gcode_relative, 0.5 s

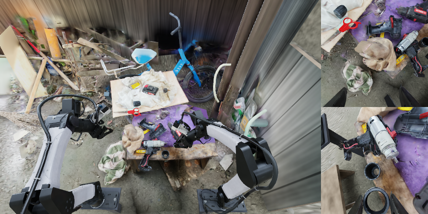R 255 -93 112, -6 70 -71, 85 -34 -41, 35. L 274 269 249, 47 -45 -76, -68 -74 2, 70. Camera -120 -12 852, 66 2 -75, 2 -100 -1

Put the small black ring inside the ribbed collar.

T1 G91 G1 X5.9 Y36.0 Z21.7 A4.8 B10.0 C4.0 S29.6
T2 G91 G1 X-1.9 Y-77.0 Z-39.5 A-2.3 B-21.8 C-33.6 S54.3
